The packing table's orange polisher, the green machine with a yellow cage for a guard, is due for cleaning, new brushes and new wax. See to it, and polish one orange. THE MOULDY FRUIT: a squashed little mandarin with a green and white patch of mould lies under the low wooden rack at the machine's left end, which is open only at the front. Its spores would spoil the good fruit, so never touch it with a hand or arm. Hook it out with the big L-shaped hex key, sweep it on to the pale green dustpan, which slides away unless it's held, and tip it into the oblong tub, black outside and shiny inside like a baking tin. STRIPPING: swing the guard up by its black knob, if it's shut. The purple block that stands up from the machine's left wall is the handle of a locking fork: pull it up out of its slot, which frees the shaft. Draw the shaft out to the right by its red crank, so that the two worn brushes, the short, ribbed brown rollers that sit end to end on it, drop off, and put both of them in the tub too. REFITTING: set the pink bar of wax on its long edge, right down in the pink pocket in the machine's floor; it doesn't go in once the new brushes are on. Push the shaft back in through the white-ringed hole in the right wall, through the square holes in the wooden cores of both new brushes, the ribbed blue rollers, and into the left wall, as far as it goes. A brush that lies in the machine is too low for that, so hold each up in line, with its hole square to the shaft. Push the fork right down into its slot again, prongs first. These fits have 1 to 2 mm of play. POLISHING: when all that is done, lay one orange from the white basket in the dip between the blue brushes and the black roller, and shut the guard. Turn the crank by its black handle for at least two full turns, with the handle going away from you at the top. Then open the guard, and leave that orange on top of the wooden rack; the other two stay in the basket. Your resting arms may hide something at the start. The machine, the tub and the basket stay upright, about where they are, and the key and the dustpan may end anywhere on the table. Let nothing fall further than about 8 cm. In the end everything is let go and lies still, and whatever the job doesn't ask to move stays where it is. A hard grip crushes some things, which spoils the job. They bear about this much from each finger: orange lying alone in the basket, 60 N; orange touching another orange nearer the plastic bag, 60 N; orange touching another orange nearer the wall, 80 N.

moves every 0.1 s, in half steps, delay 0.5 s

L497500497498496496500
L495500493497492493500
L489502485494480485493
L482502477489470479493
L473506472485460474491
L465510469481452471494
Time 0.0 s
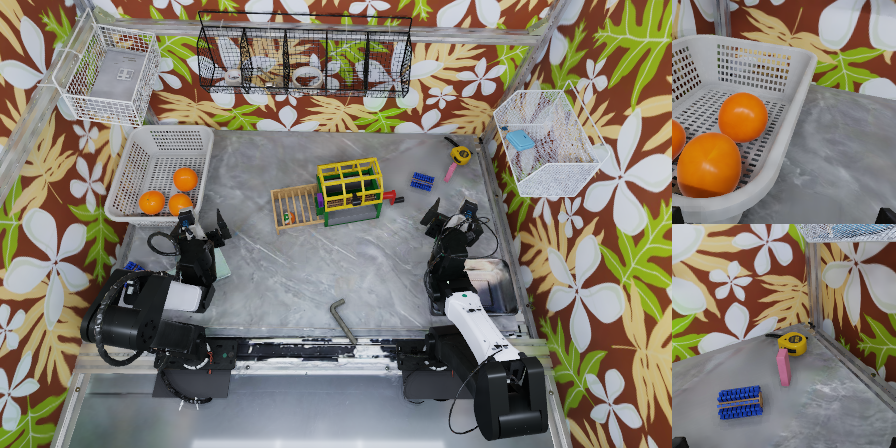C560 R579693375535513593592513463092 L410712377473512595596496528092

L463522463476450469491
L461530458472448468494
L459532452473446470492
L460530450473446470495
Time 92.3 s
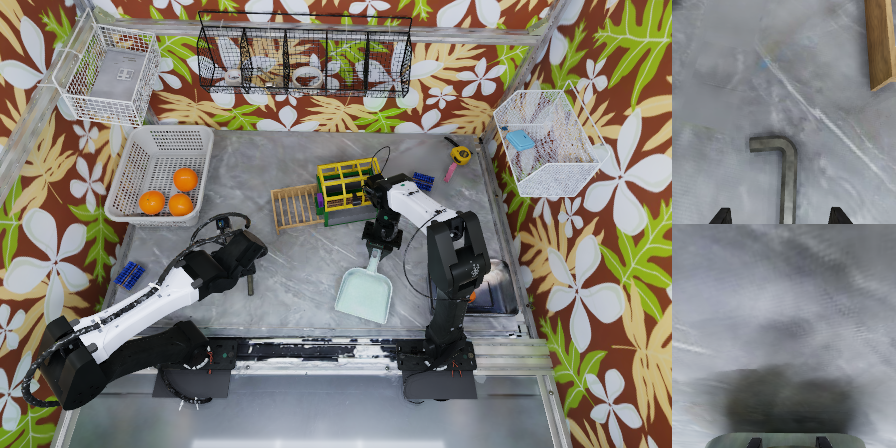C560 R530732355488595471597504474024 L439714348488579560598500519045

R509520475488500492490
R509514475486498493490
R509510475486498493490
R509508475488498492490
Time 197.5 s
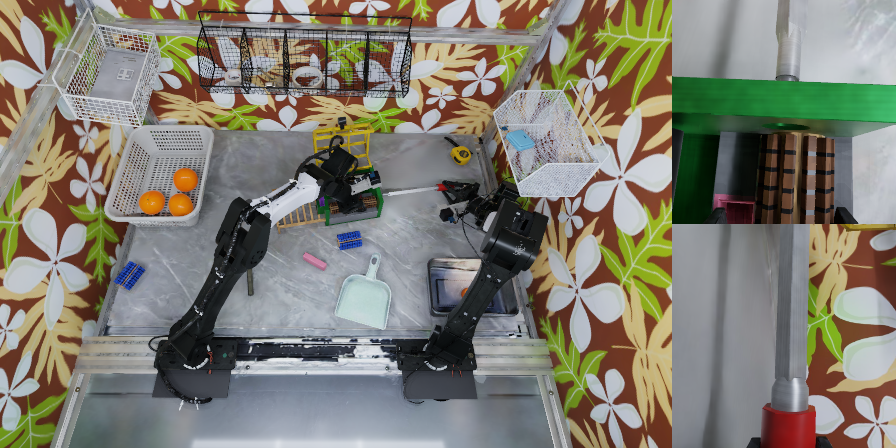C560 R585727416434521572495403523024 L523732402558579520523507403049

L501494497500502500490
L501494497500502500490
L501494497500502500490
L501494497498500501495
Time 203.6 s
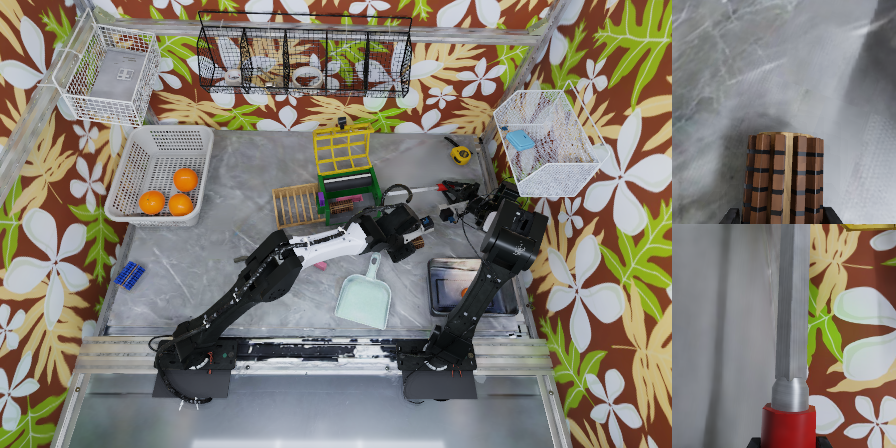C560 R585727416434521572495403523024 L556736367556579526535506407036

L495532504
L495532504
L493532505
L493532505
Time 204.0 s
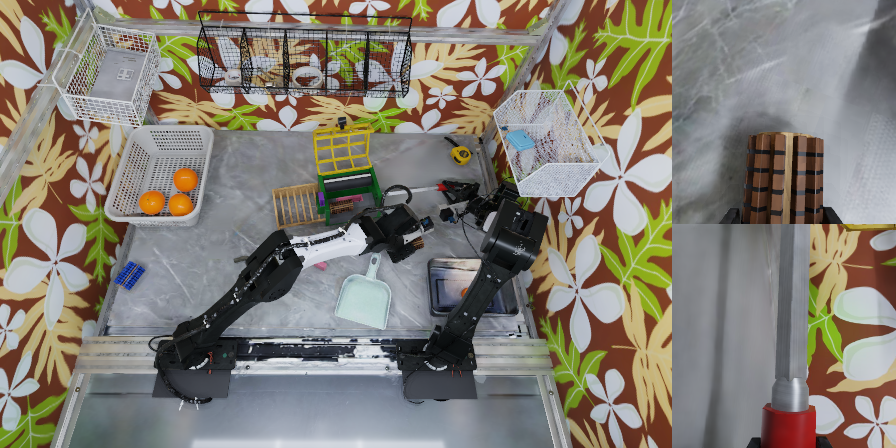C560 R585727416434521572495403523024 L556736367556578526535506407036

L493532505
L493532505
L493532505
L495528504
L495520504
L498508505
L500498504
L500496504
L500498504
L500498504
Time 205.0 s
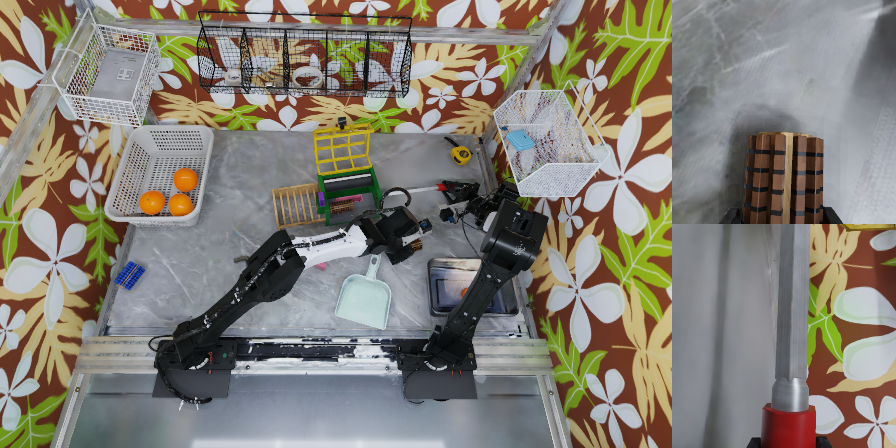C560 R585727416434521572495403523024 L556740367555580526536506407036

L500498504
L500498504
L500498504
L500498504
hold
L501498502500500500515
L501498502500500500515
L500484500500500500510
L499470498
L492434501
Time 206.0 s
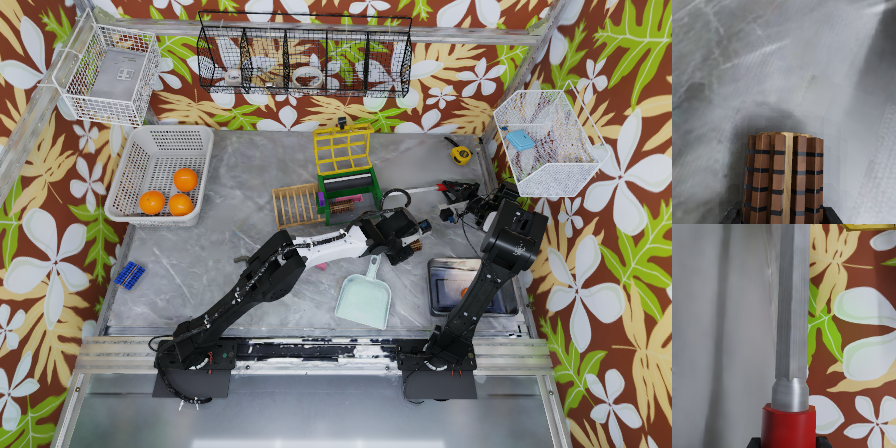C560 R585727416434521572495403523024 L556740367555579526536506407036

L486400502
L464392517502504504500
L443392530502506506500
L432400539502506506500
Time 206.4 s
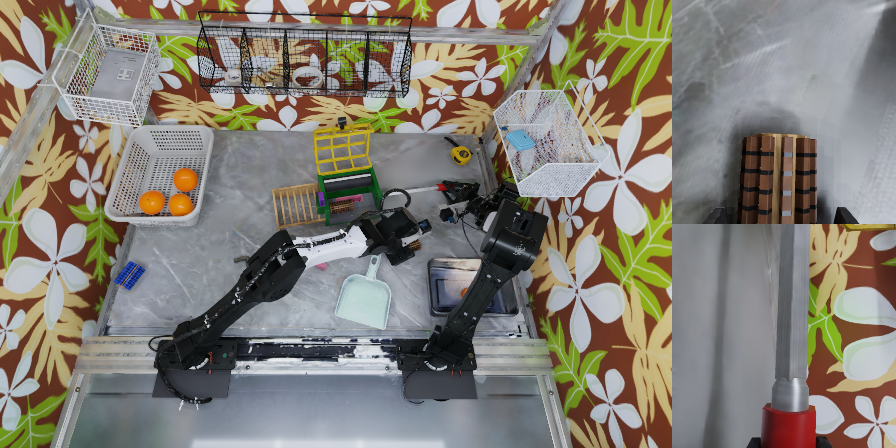C560 R585727416434521572495403523024 L556740367554580526536506407050

L421410546501508508500
L422422541501512508500
L421430535499514509500
L421430533499516509500
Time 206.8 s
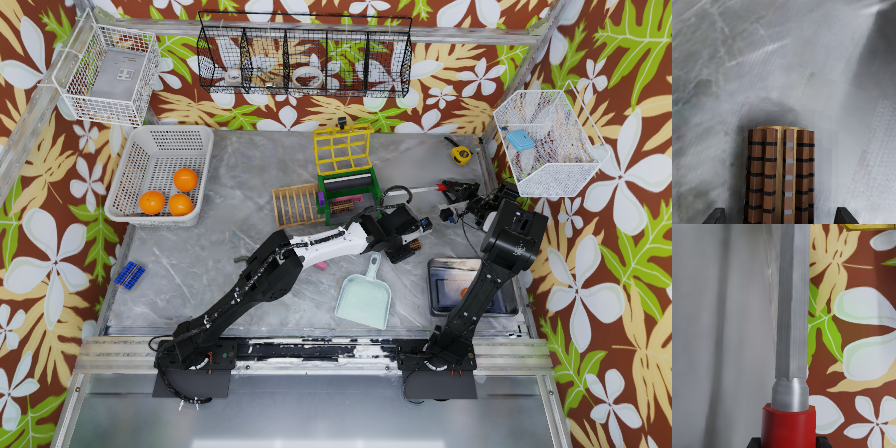C560 R585727416434521572495403523024 L553735368551582525536507407050

L419426534501516508500
L419424536501516508500
L445428519502516504500
L445426519502516504500
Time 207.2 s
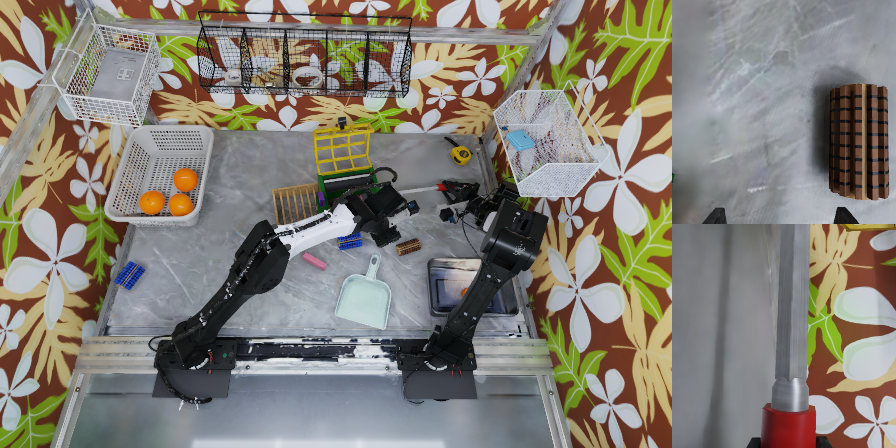C560 R585727416434521572495403523024 L541730377546585525535508407050

L440430516500516504500
L429430523500516506500
L422434530500514506500
L426440526499514507500
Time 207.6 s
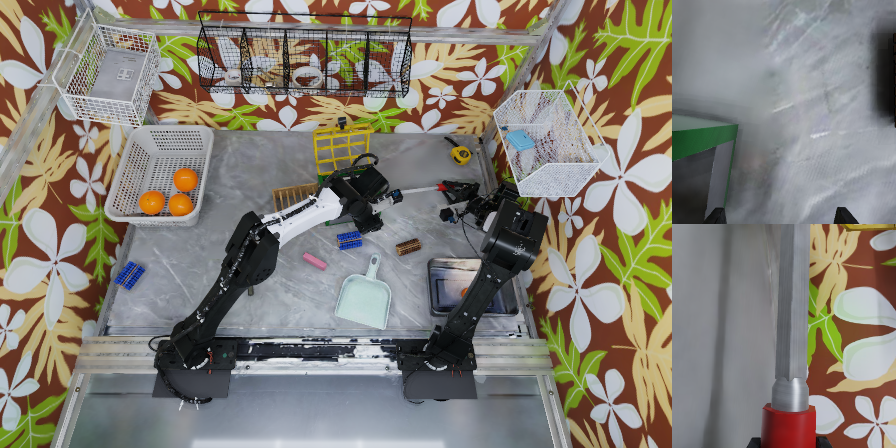C560 R585727416434521572495403523024 L529727385541588522532509406050

L439448515499514507500
L457458501498514505500
L465480493494514507500
L468486491492512506500
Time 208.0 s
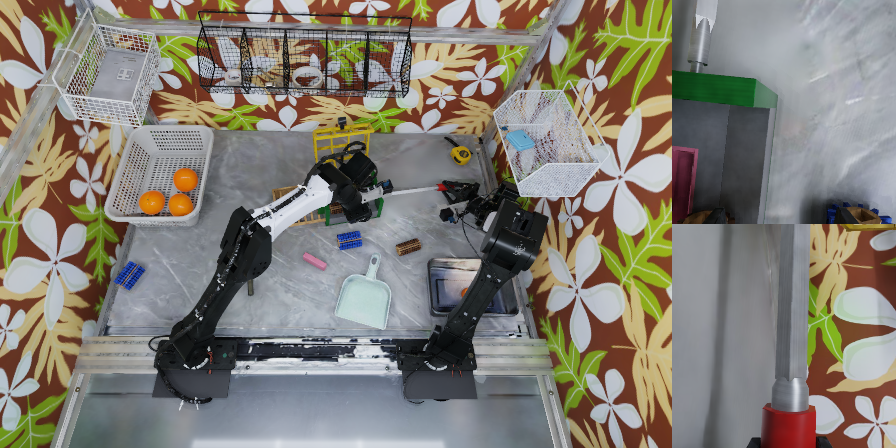C560 R585727416434521572495403523024 L520723391538590521527511404050

L472484496493510505500
L472490496493508503500
L474498494492506506500
L479500491491506504500
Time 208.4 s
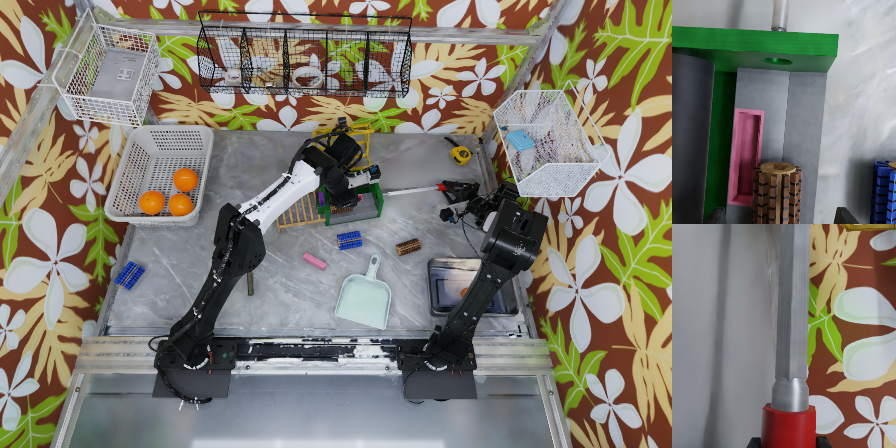C560 R585727416434521572495403523024 L513717396536591522524513404050

L480496493493506503500
L478496494493506503500
L480494493494506502500
L484494494494506500500
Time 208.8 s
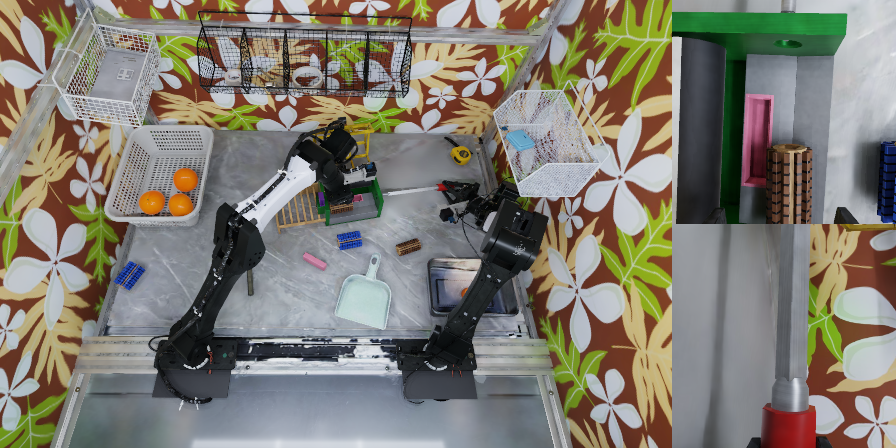C560 R585727416434521572495403523024 L510715397535591521522514403050

L489496489494506500500
L493496488494506500500
L494496490494504500500
L494496490493504499500
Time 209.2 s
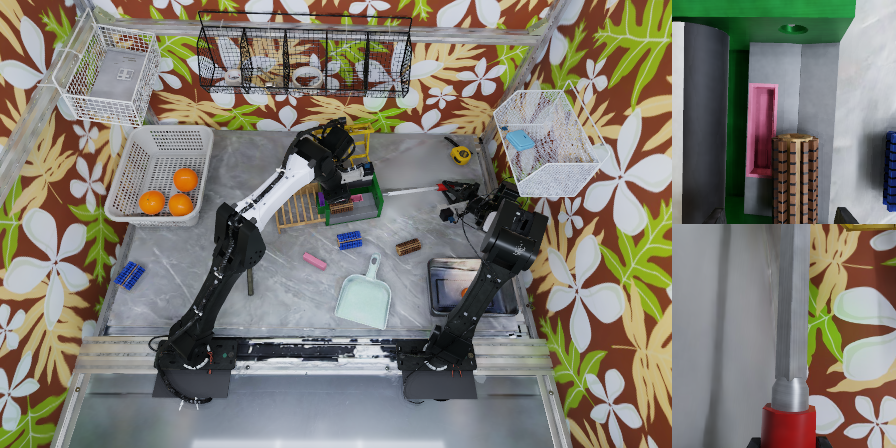C560 R585727416434521572495403523024 L507715399534592520521514403050

L494496490493504499500
L493498488493504499500
L493498488494504500500
L493496488496504500500
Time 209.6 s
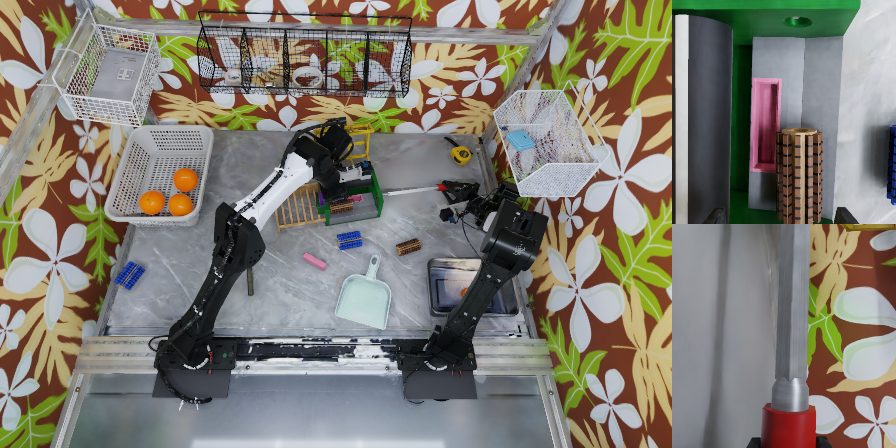C560 R585727416434521572495403523024 L507715399534592520521514403050

L493498488494504500500
L493498488494504500500
L493496488494504500500
L494494490496504500500
L494494490496504500500
L494496490496504500500
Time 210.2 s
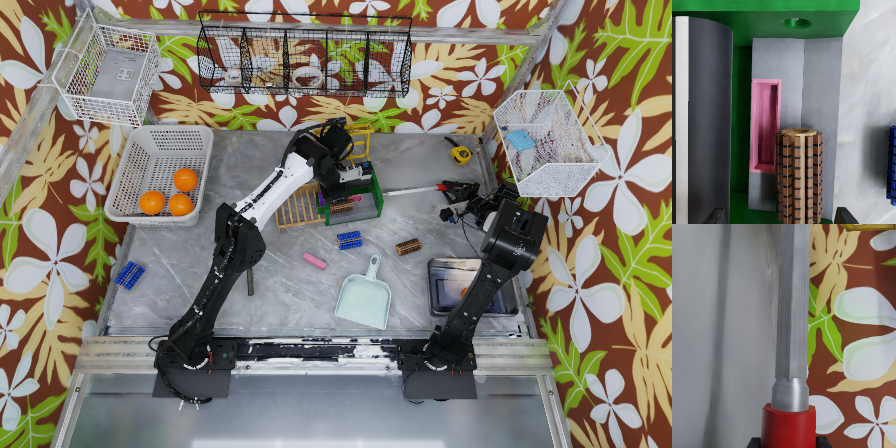C560 R585727416434521572495403523024 L507715398534592520520513403050

L494496490496504500500
L493496488496504500500
L493496488494504500500
L493496488494504500500
L494492490496504500500
L494494490496504500500
L494496490496504500500
L493496488496504500500
L493496488494504500500
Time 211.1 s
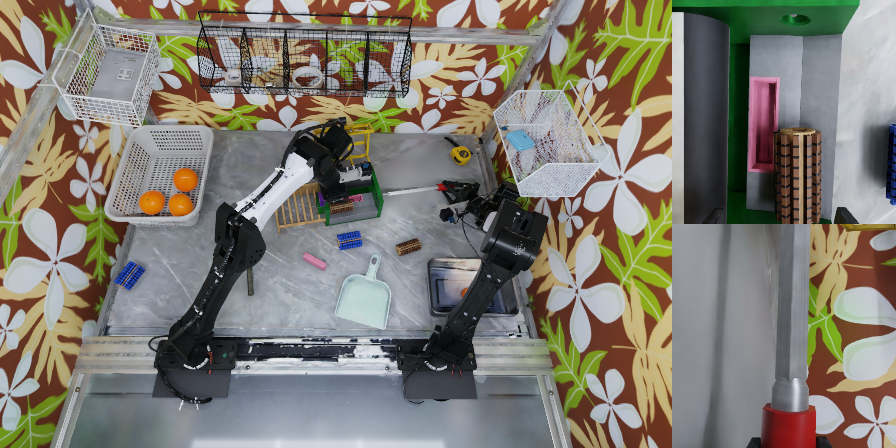C560 R585727416434521572495403523024 L507715399534592520520513403050

L493496488494504500500
L493494488496504500500
L493494488496504500500
L493496488494504500500
L493492488496504500500
L493492488496504500500
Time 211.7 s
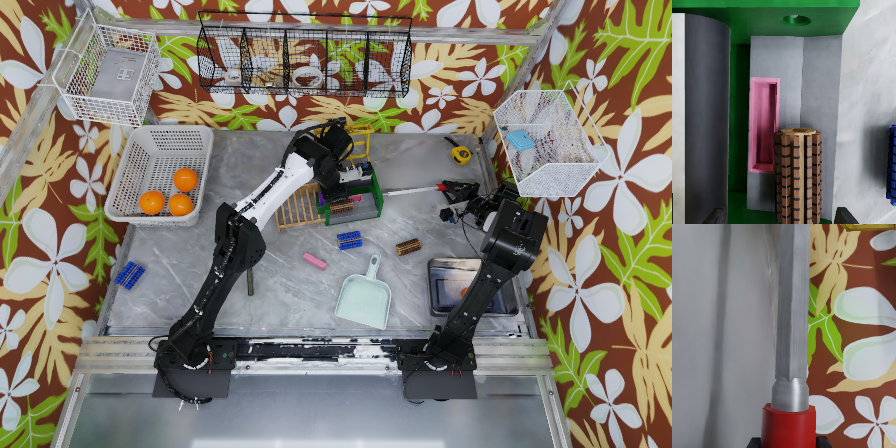C560 R585727416434521572495403523024 L507715399534592520520513403050

L494494490496504500500
L493494488496504500500
L500504489495502498500
L507514491494498496500
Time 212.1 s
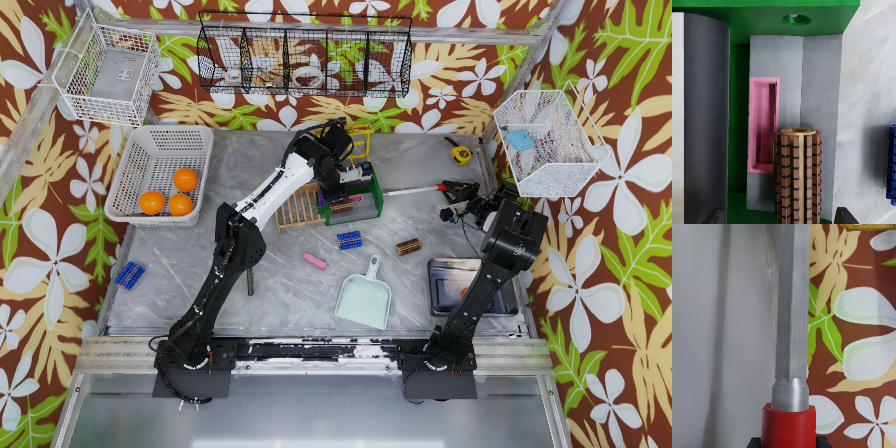C560 R585727416434521572495403523024 L507715399534592519520513403050

L519532494495494493500
L531536496496490491500
L527522497499490492500
L525514498502494490500
L520516496501498493500
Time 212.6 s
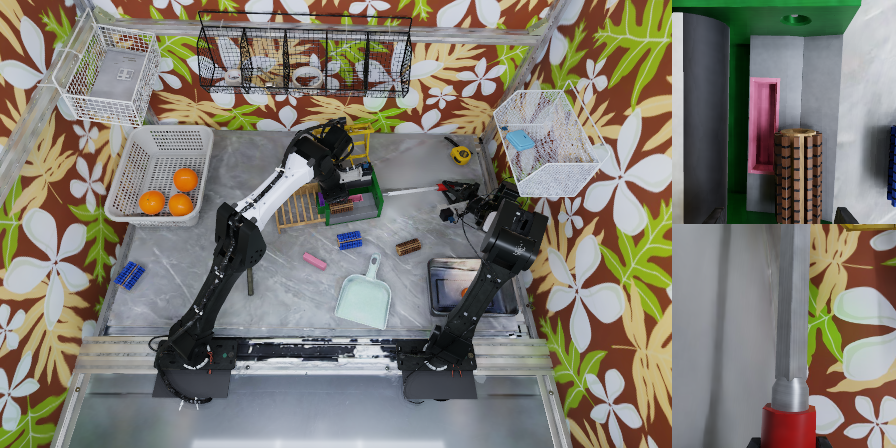C560 R585727416434521572494403523024 L507717399533592519521512403050

L510518494
L509502496
L509498496502500495500
L506500493
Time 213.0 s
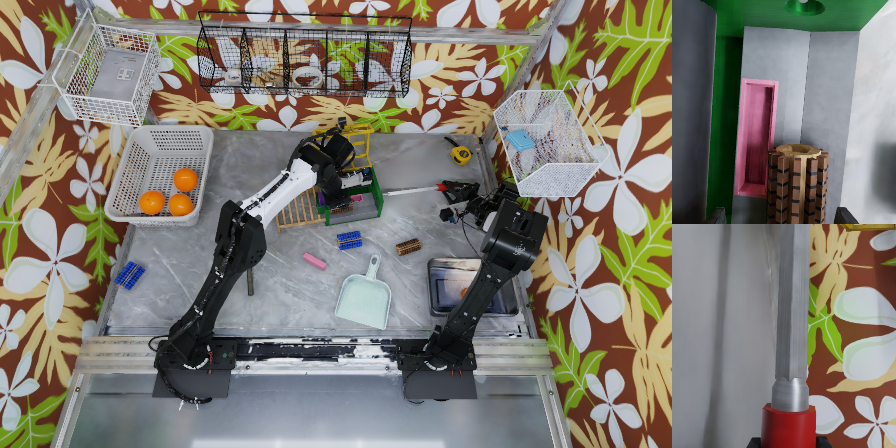C560 R585727416434521572494403523024 L510724399534592520526511404050

L506496493
L506494493
L505496491
L504498490
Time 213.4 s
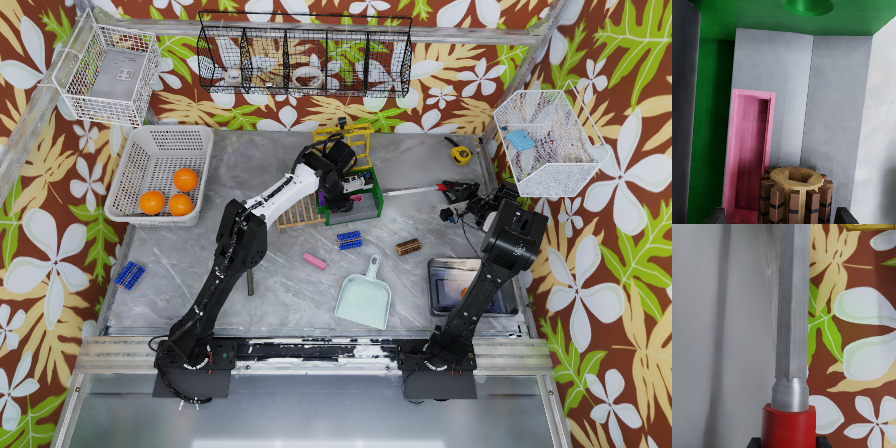C560 R585727416434521572494403523024 L510731400534592519527510404050

L501498487
L500498485
L497496482
L496496480
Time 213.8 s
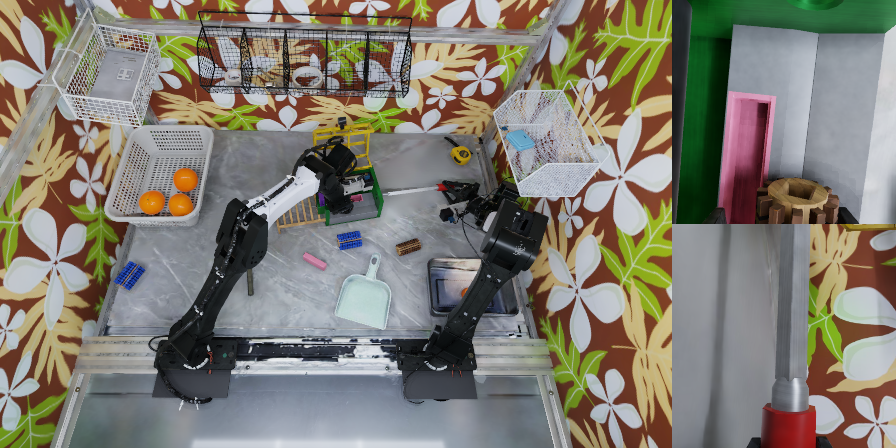C560 R585727416434521572494403523024 L511732400535591520527511404050

L496496480
L496496480
L496496480
L496496480
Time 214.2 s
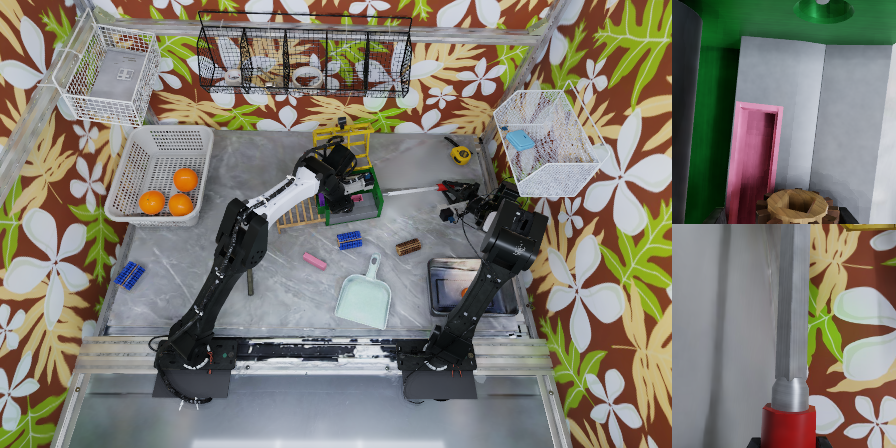C560 R585727416434521572494403523024 L511732401536591522528512405050

L497496482
L498496484
L498496484
L498496484
L498496484
L498496484
L498496484
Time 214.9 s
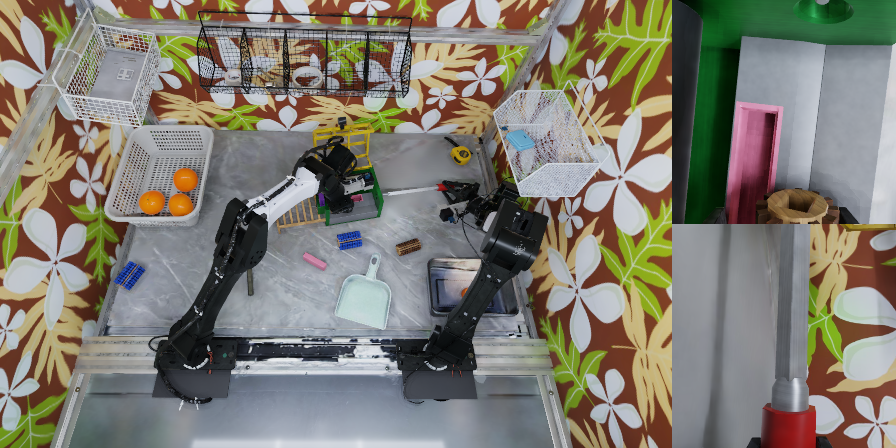C560 R585727416434521572494403523024 L511732401536590522528512405050

L498498486
L500498489
L501498493
L501498493
L501498493
L501498493
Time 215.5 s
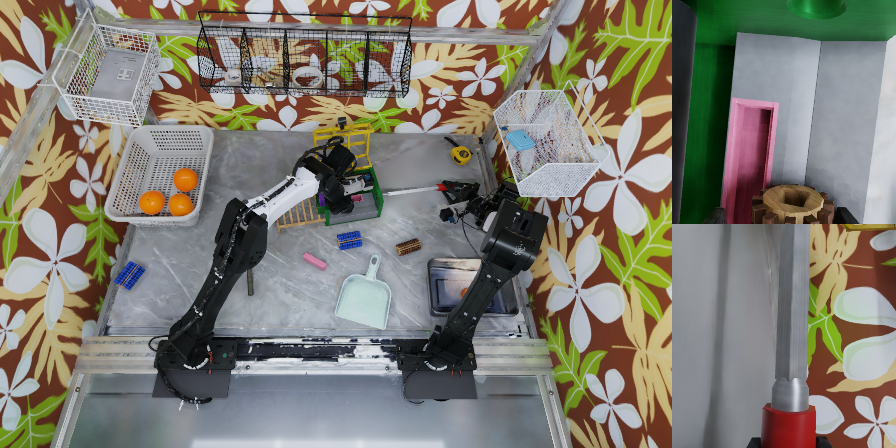C560 R585727416434521572494403523024 L511732400536591521527512405050

L501498493
L501498493
L501498493
L501498493
L500498494498502501495
L500498496500502500495
L501498497500502500490
L500498500500500500490
L500498504502500499490
L499498509504500498490
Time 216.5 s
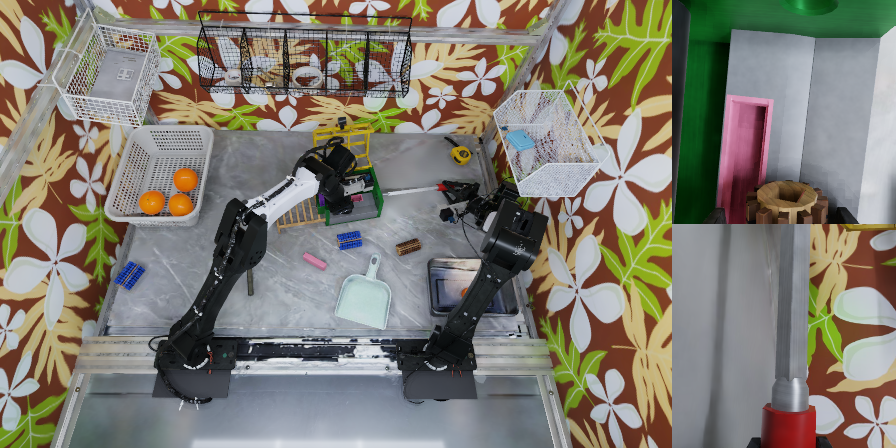C560 R585727416434521572494403523024 L511732399535591521527511404049

L499496509504500498495
L499496509504500498495
L499498509502500499495
L499496509504500498505
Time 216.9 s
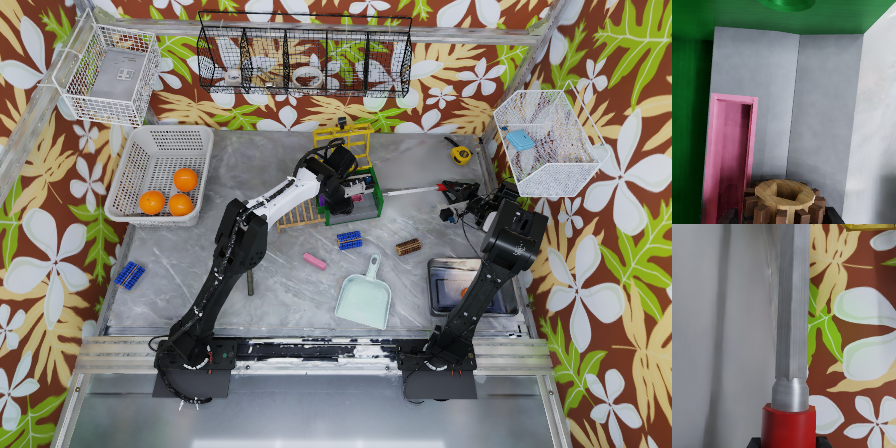C560 R585727416434521572494403523024 L511732398535592519526510404038

L499496509
L499498509
L499498509
L499498509
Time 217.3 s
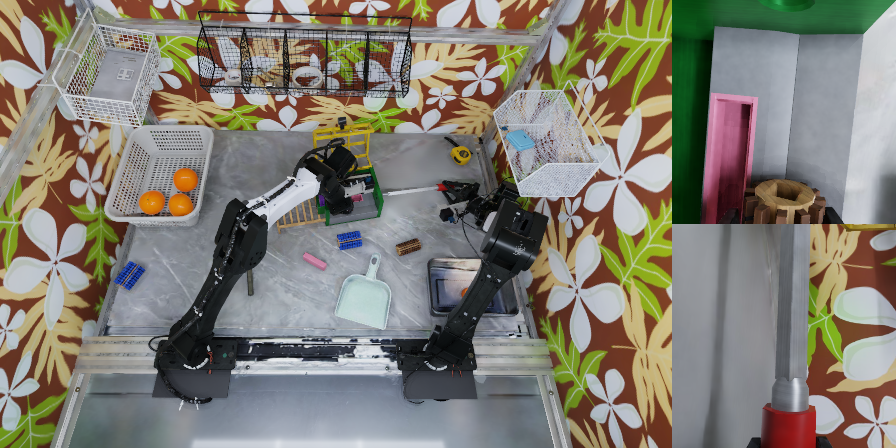C560 R585727416434521572494403523024 L511732398535592519526510404037

L499498509
L499498509
L499498509
L499498509
L499498509
L499498509
L499498509
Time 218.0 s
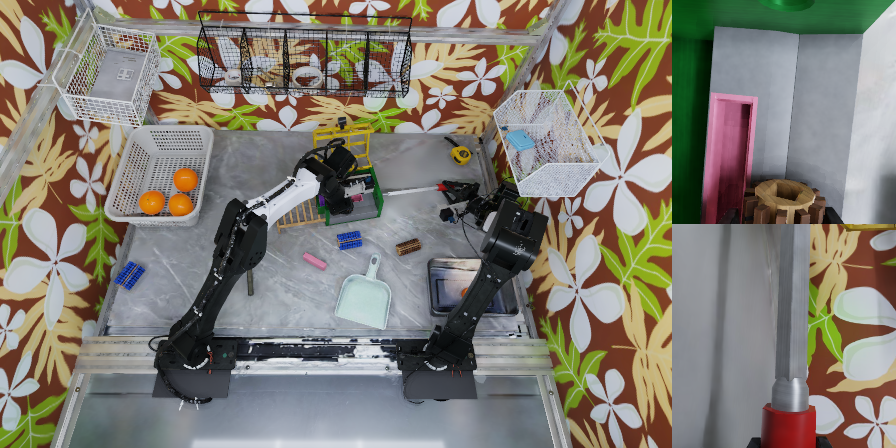C560 R585727416434521572494403523024 L511732398535592519526510404037

L499498509
L499498509
L500498506
L500498506
L502498504
L502498504
L503482503
L505468502502502499500
L519434494506506498500
L535404490510508494500
L559416475514512492500
L574446459514514492500
L576472449512516493500
L579480454513514490500
L581476466518510486500
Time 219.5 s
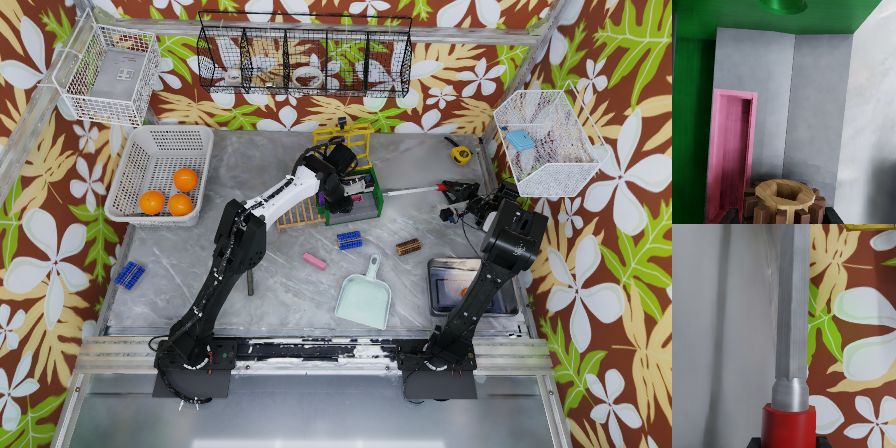C560 R585727416434521572494403523024 L512726398536591520525511404037

L585472476523508482500
L566466492522504484500
L568472496521504483500
L573480498520502481500
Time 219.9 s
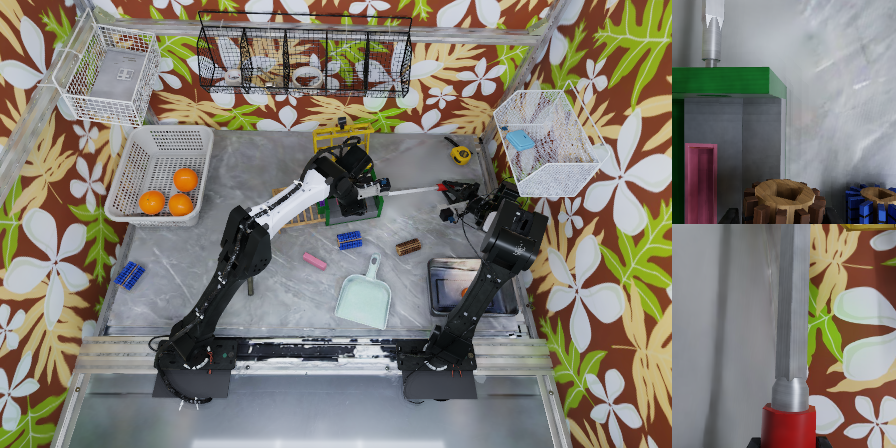C560 R585727416434521572494403523024 L523723388539590518516512402037

L568488498518502482500
L557510496514500488500
L546528496512500493500
L526542504508498499500
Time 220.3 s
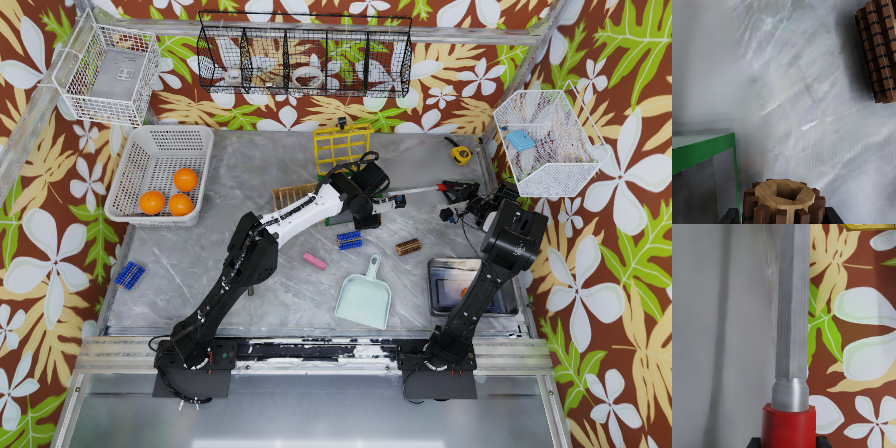C560 R585727416434521572494403523024 L533725381544588519509517402037

L511550511505496502500
L506550515503496503500
L504554514503496503500
L504552514503496503500
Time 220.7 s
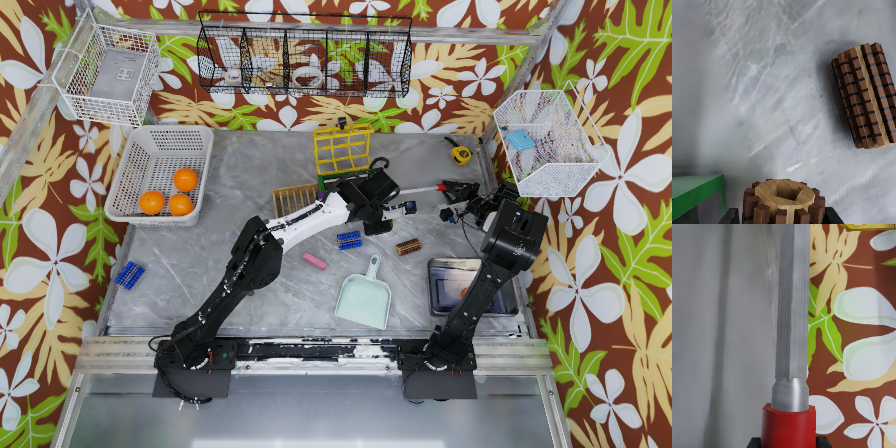C560 R585727416434521572494403523024 L541726378548585522507522403037

L504548514
L506540515
L508538514504498500500
L508532514
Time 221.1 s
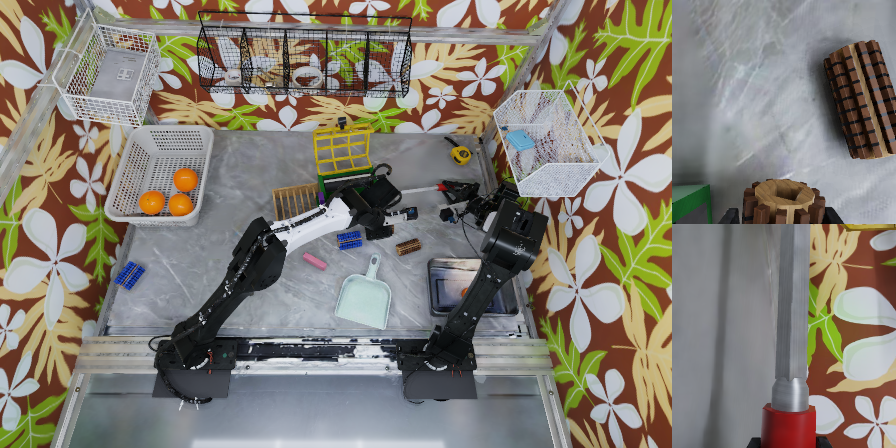C560 R585727416434521572494403523024 L541730378547585523507522403037

L508530514
L506534515503496503500
L505536513
L505532513
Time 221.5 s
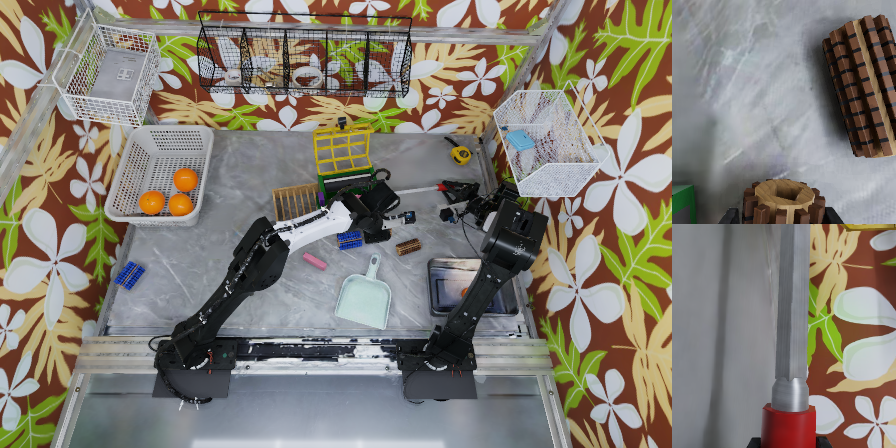C560 R585727416434521572494403523024 L540735377545586523506522403037

L507524512
L509516511
L509516511
L509514511
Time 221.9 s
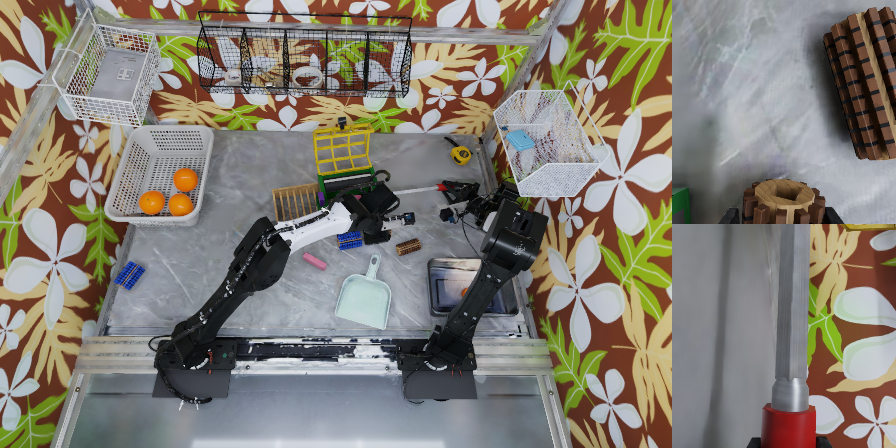C560 R585727416434521572494403523024 L539737378545586523507522403037

L509508511
L511506511
L511504511
L511504511
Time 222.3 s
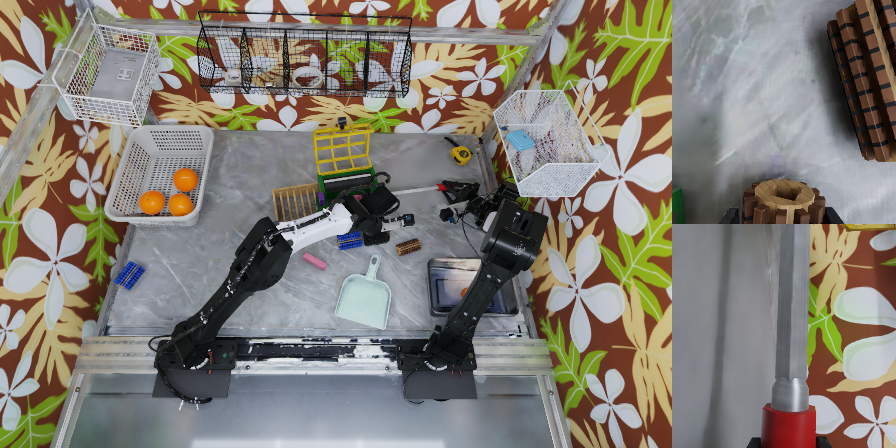C560 R585727416434521572494403523024 L539739378543587523507522403037

L511504511
L511504511
L511504511
L511504511
L511504511
L510502509
L509496507
L505498502
hold
